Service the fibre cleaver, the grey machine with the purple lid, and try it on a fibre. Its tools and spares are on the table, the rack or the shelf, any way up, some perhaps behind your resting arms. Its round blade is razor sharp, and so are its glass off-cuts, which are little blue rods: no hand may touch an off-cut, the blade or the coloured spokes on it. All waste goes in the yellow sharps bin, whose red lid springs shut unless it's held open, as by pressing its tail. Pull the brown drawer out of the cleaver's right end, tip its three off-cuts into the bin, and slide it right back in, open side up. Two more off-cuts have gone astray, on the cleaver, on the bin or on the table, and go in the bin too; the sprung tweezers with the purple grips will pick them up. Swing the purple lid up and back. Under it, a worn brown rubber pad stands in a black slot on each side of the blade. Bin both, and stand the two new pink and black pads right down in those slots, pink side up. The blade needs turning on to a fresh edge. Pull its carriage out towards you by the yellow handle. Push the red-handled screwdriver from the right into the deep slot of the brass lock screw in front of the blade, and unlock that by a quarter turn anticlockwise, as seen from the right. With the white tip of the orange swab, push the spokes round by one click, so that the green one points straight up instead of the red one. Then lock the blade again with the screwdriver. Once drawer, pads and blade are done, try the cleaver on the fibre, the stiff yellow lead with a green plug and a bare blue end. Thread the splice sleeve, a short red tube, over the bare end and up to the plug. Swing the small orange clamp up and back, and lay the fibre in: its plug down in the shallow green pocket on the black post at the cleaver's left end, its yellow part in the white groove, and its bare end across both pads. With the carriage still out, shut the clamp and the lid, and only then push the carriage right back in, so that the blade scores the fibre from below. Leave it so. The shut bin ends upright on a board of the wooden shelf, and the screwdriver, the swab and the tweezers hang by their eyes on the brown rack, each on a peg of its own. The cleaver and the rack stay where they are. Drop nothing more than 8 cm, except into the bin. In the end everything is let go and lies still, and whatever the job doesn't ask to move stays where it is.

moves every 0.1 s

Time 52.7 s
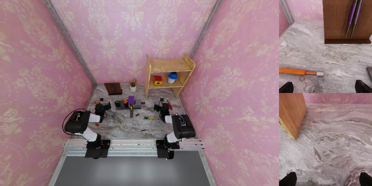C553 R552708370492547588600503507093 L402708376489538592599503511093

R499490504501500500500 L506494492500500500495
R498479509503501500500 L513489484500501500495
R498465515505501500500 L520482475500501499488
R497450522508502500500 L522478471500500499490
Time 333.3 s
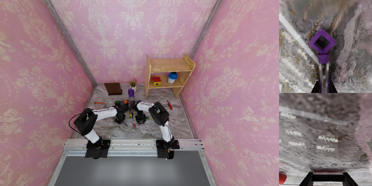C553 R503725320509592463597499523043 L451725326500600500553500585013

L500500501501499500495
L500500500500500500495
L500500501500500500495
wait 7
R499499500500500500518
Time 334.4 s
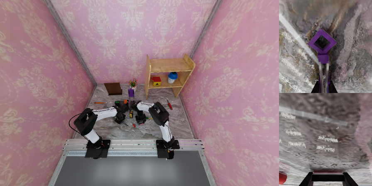C553 R503725320509592463597500523046 L451725326500600500553500585013

R499499500500500500517
R499499500500500500511
hold
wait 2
R499480501 L499480501501501501490
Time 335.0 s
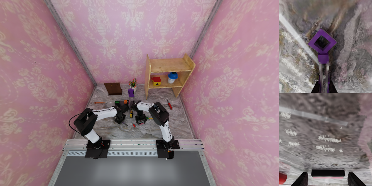C553 R503725320509592463597500523059 L451725326500600499553500585013

R499460503501500501500 L499461501502503501490
R497448506506499501500 L488450507508506503490
R498446507509498501500 L477446511513508506490
R502465501514499501500 L464463509515511510490
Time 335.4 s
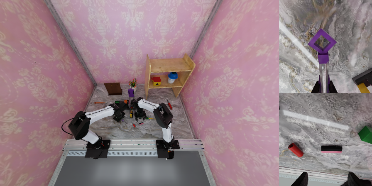C553 R500710323503596471597503523059 L450713329500600508558493581013

R505483496517500501500 L458479508515512514490
R506496491519500501500 L456487511516513515490
R504501494521501502500 L457489513517514516490
R501504499523501504500 L462484521519514515490
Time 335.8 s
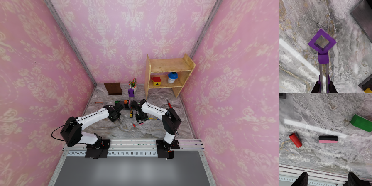C553 R503705318502599487597502524059 L438709331490597522568490572013

R499504501524502505500 L465482528520514514490
R497503504525502506500 L465480534521515514490
R495501506527502506500 L465479538522516514490
R494501510521502505500 L476482531517512511490
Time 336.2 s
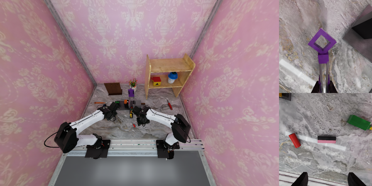C553 R505705315497600508597501525059 L428705338484591539578488561013

R494500510521503505500 L479480534518513511490
R494500510523503505500 L480479538518513511490
R496501507520502504500 L481481534517511509490
R495499507521502505500 L481478538518511509490
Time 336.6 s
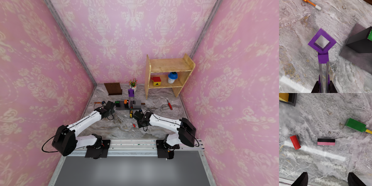C553 R505705314493597524597500526059 L422703347482584551586488550013

R495498510522504506500 L483476542519513509490
R495500508521503506500 L483477540518511509490
R495498508521503506505 L484475543519512509490
R494497509522504507505 L487474547520514509490
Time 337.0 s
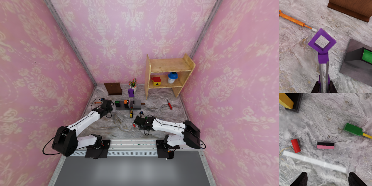C553 R505706313490591539597500526062 L416699357481576563591490540013

R495497509522504506500 L488475547520513508490
R495497508522504507500 L490475549520514508490
R495496509522504507500 L491475551520514508490
R495495508522504508500 L491473552520514507490
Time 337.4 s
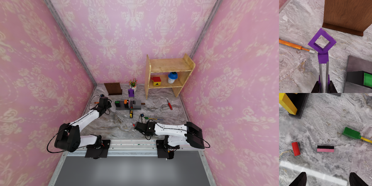C553 R506706312487583554596498527063 L411697368483566573595493529013

R495495508522504508500 L492471554521514507490
R496496507523504508500 L493467556521514507490
R496497507522504508500 L494462558523514507490
R496495507518504508500 L497459549522512505490
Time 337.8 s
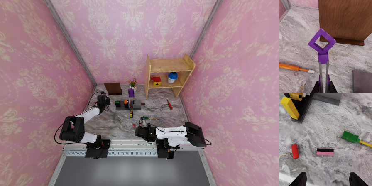C553 R506708312484573566596497527063 L407698381487559580598497518013

R495497508519505509500 L498459546521510505490
R494499508519505509500 L499463542518509504490
R496503506519504508500 L498467541516507503490
R496502507517504507500 L497470534515506502490
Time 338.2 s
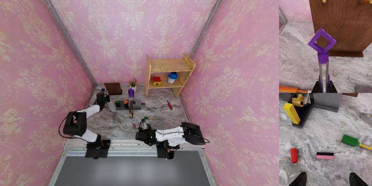C553 R506710312481563575596497526063 L406695390491553585599499511013

R495502509513504507500 L498472528513504502490
R494502511510504506500 L499474524512504501490
R494503511508503505500 L499475523511503501490
R496504510507502503500 L498475521511502501490
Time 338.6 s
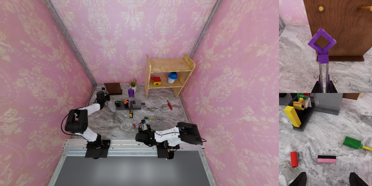C553 R505712313480558579597499526063 L406695394492551586600500509013

R497504510506502502500 L498476519511502501490
R498505510506502502500 L498476519511502500490
R499506510505502501500 L498476519510501500490
R500505509505502501500 L498476518510501500490
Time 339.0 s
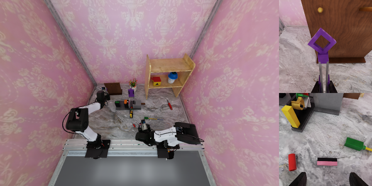C553 R504714315479557580597500525064 L406696396493551586600501508013

R499502507505502501500 L498475516510501500490
R499500505504502501500 L498476513510501500490
R500500504504502501500 L498476512510501500490
R501500504504502500500 L499476512510501500490
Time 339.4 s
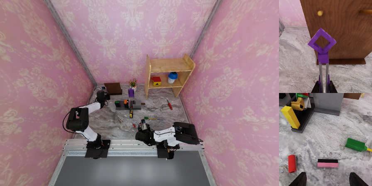C553 R504714315479556580597501525064 L406695397493550586600501507013

R501500504504502500500 L499476512510501500490
R502500504504502500500 L499478511509501500490
R502499503503501500500 L499483508507500500490
R501498502 L500490505504500500490
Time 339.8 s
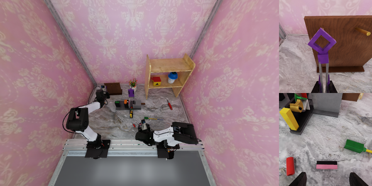C553 R504715316480554582597500524064 L406690400494544590600500507013

L500496501
L500500500
hold
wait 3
R494506505500499501500 L500502502
